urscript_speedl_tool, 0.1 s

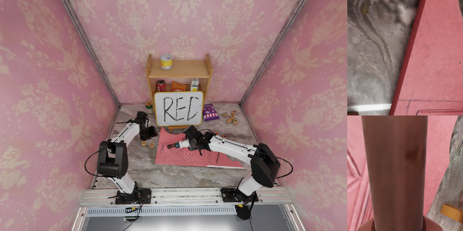R 96 781 395, -20 86 47, -22 -51 83, 45. L -147 801 444, 36 91 21, 90 -40 18, 53. Camera 894, -1 79 62, 100 1 0

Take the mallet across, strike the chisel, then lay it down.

speedl(in_tool([0.029, 0.024, -0.137, -0.96, 0.82, -0.41]), a=5) # right
rq_move(255) # right
speedl(in_tool([-0.128, 0.232, -0.016, -1.22, -0.18, -0.41]), a=5) # left
rq_move(106) # left
